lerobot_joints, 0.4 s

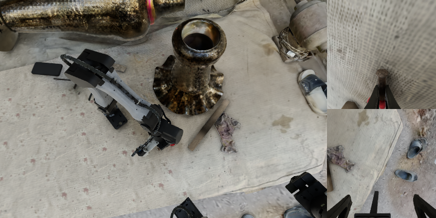R joints -14 79 98 -83 -6 -13, 282 -360 306, 44 -1 -90, 1 -100 1, 92. L joints -68 92 44 -27 7 114, 95 23 19, -2 -28 -96, 5 96 -28, 11. Camera 2 -93 841, 23 28 -93, 78 -62 0
{"right_j1.pos": -13.6, "right_j2.pos": 78.8, "right_j3.pos": 97.8, "right_j4.pos": -83.4, "right_j5.pos": -5.8, "right_j6.pos": -13.0, "right_grip.pos": 99, "left_j1.pos": -67.8, "left_j2.pos": 92.3, "left_j3.pos": 44.4, "left_j4.pos": -27.1, "left_j5.pos": 7.1, "left_j6.pos": 114.4, "left_grip.pos": 12}

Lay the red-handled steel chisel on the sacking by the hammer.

{"right_j1.pos": -13.6, "right_j2.pos": 78.8, "right_j3.pos": 97.8, "right_j4.pos": -83.4, "right_j5.pos": -5.8, "right_j6.pos": -13.0, "right_grip.pos": 100, "left_j1.pos": -67.8, "left_j2.pos": 92.1, "left_j3.pos": 44.2, "left_j4.pos": -27.1, "left_j5.pos": 7.1, "left_j6.pos": 114.5, "left_grip.pos": 29}
